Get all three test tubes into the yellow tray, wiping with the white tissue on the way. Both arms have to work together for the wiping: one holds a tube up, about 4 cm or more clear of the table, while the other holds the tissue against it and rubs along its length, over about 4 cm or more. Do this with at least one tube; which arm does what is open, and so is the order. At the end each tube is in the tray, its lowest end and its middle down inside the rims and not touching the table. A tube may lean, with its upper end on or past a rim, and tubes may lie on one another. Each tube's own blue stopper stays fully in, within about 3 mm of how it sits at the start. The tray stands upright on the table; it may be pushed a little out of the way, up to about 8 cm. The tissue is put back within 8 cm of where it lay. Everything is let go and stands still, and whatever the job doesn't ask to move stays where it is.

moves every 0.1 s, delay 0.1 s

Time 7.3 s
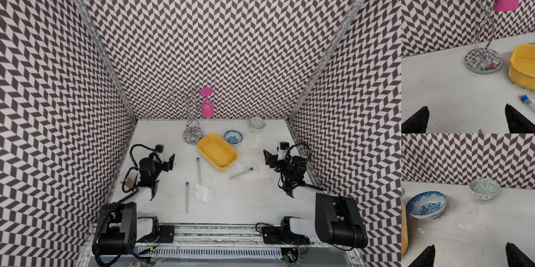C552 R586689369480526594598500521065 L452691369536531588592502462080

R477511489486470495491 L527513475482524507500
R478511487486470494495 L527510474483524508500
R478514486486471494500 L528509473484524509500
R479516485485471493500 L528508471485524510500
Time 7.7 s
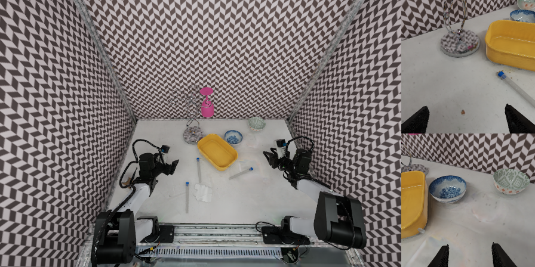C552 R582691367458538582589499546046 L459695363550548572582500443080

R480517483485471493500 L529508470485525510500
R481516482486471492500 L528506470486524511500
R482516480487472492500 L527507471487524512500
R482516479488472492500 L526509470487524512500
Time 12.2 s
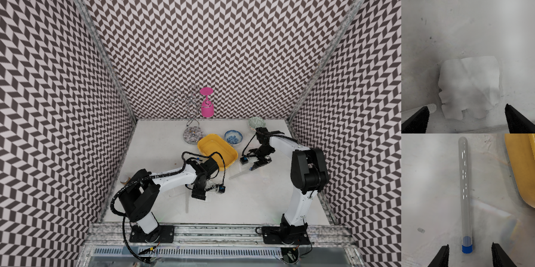C552 R565715353467594488461498592046 L500719322510599497474499403080

R500500494 L495504494498501503500
R500499497 L496503495
R501500498 L497502496
L497502497
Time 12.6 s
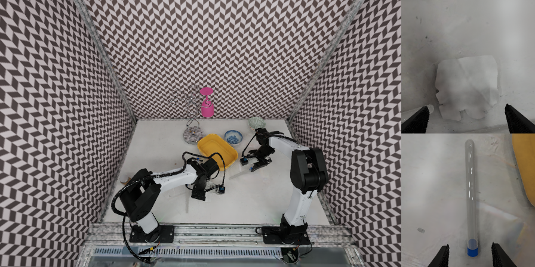C552 R565715351467593485460501592046 L500719322508600496474498404080

L497501497
L498501498
L498501498
hold
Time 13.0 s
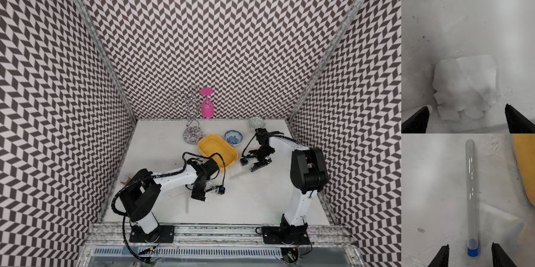C552 R565715351467593485460501592046 L500720321508600495473497404080

hold
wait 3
R494503498 L499504499500498500500
R489507497 L498508499500496500500
R482512496 L499512499500496500500
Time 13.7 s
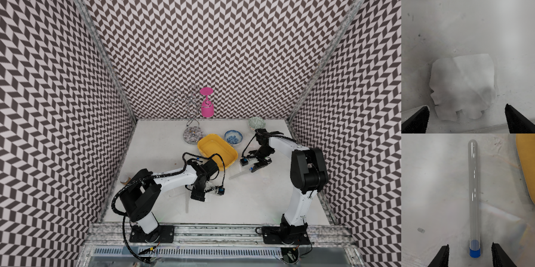C552 R564715350468593483459502591046 L499721320507600494473496404080

R478514499 L502513502500496499500
R478514502503503501500 L505513504501497498500
R479513505504504501500 L505513504501497498500
R485514508504504501500 L505511504501498497500
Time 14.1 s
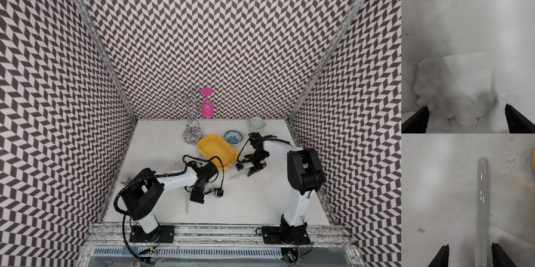C552 R559720346469593481457504590046 L497725319505600493475495403080

R491515510504504502500 L505511504501498497500
R495514511503503502500 L505509505501498498500
R496512510503503502500 L504510504501498498500
R496508511504503502500 L503509503
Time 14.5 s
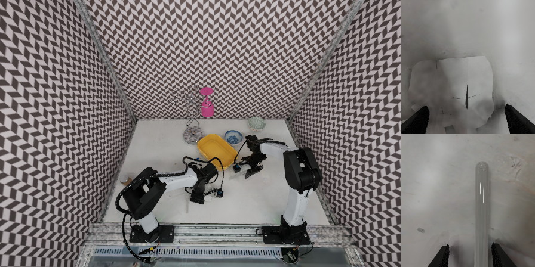C552 R557724345470593481458505591046 L498727320506600494475496403080

R497506510504503502500 L502509502
R497505509503503502460 L501508501500498500460
R497505509503502502460 L501508501499498500460
R498504505502502501476 L498508497497498501460
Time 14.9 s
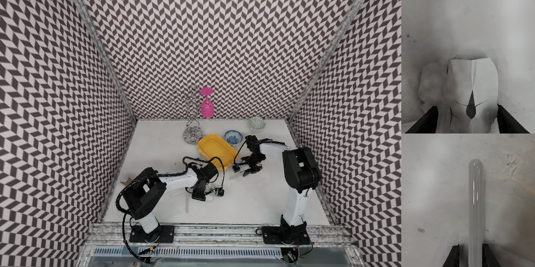C552 R556725347469593483458502591019 L500727322509600498475500403051

R499504504501502501487 L496508494496498502460
R499504504501502501487 L495508493495498502468
R499504504501502501487 L494508492495498502486
R499504504 L494508493496498502487
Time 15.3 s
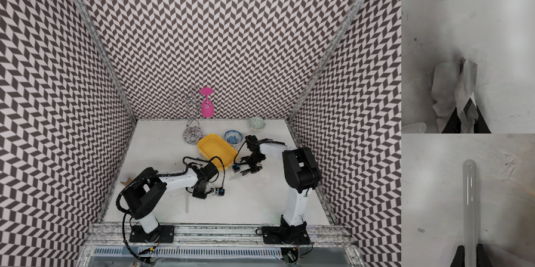C552 R556725347468593483458502591013 L501727322510600499475501403013

R499504504 L494508493496498502487
R498504504 L494508493496498502488
R498489503 L494508493496498502490
R498474503 L494508494496498502490
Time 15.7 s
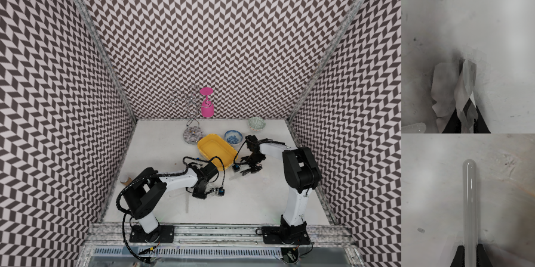C552 R556725347468593483459502591013 L501727322510599498475501403013

R499474504 L494508494496498502490
R498454504 L494492494495496500490
R498437505503501501490 L495476493495494498490
R492424508502507501490 L495453493494492495490
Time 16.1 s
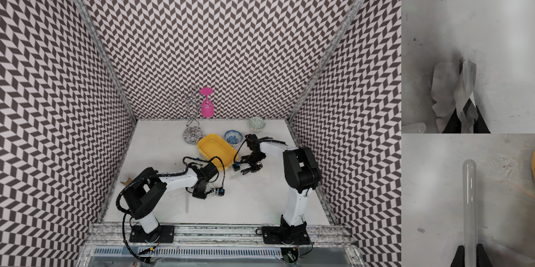C552 R556721347469593482459504591013 L500727322509600498475500403013

R487421509501512500490 L498432497495490490490
R483439506498517500490 L497428505497487485490
R481458501496519499490 L491436506497486484490
R482471500495520499490 L486451502495487487490
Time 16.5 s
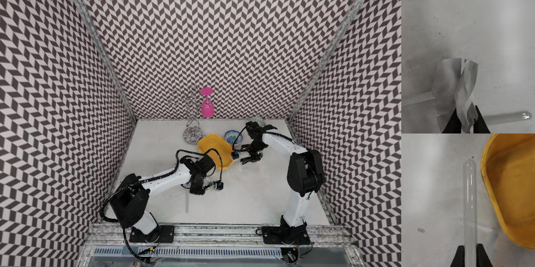C552 R551703353467594488468501595013 L498710322518598497483500401013

R480476506496522500490 L480461505494487485490
R477478513497524500490 L477464510496486482490
R480484512497521501490 L481470510498488483490
R479489513497522501490 L479476510500490482490
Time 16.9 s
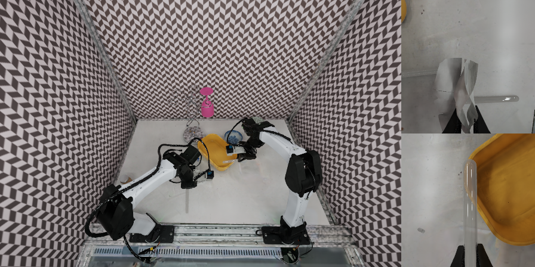C552 R545698355467594490487505599013 L490699326529596497500497400013

R477491515497524501490 L476483509500490481490
R479489515499520501490 L480488508500492484490
R475489520500522502490 L480486511503492482490
R474489522500525502490 L481485513504493481490
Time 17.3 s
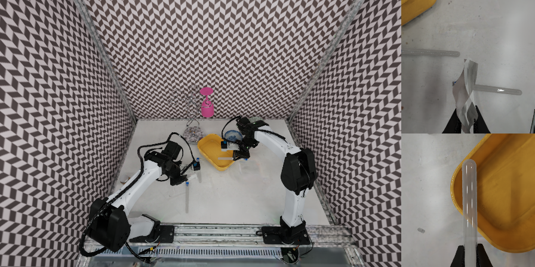C552 R539698357466594491506512599013 L480696330541591501514495401012

R470489527501528502490 L475485517505491480490
R467489528501529503490 L476483519507491480490
R467490528501530503490 L481484516509494481490
R467490529501531503490 L483484515510494482490
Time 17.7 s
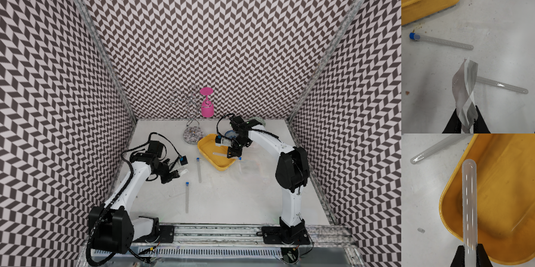C552 R530698362466594495530516594013 L469694335553584508528492404012

R467493530501532504490 L486484514510495484490
R467496530502532504490 L488484515510496485490
R468504530502531504490 L490487513510497486490
R467511531503531505490 L491491512509497488490
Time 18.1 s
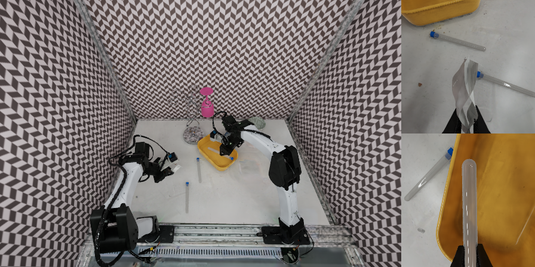C552 R521701367466594501555519581013 L462692339561577518535493407012

R473520528504524505490 L494494510507498489490
R480526525505518505490 L495494510507498491490
R487521520506512504490 L498493509507499492490
R490524518506508504490 L498493508506499493490
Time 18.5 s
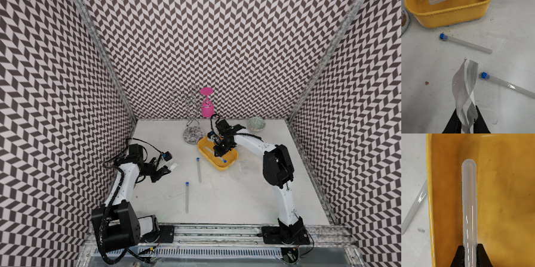C552 R515711371467594506571521567013 L459693341566572522539493408012

R490526517507505504490 L498493508506499493490
R490517516508502504490 L498493508505499494490
R490514515508501503490 L499493507505499494490
R490510516508501504490 L499493506505499495490
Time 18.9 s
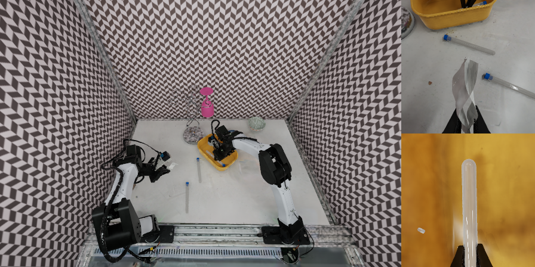C552 R515721372468594506574521563013 L458693342567570525540494409012

R490506515508501504490 L500493506505499495490
R491506512506501503490 L500493505504499495490
R493504510504501502516 L501493505504500496490
R495503508503501501516 L501493505504500496490
